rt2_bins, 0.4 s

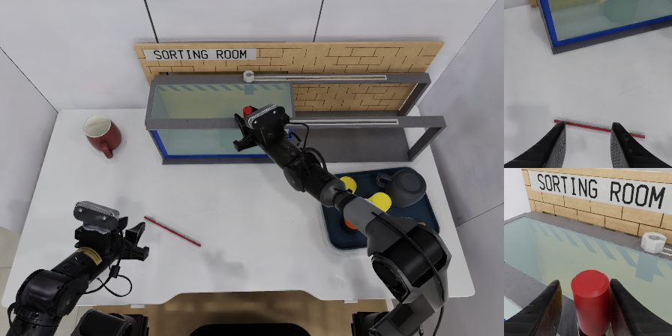R 464 11 230, 80 55 -22, 57 -82 -1, 33. L 196 248 210, 68 -21 -70, -29 -96 0, 33. Camera 2 2 868, 45 -1 -89, 0 -100 1

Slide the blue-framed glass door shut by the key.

0 130 123 141 128 128 126 173 128 128 128 128 128 128 168
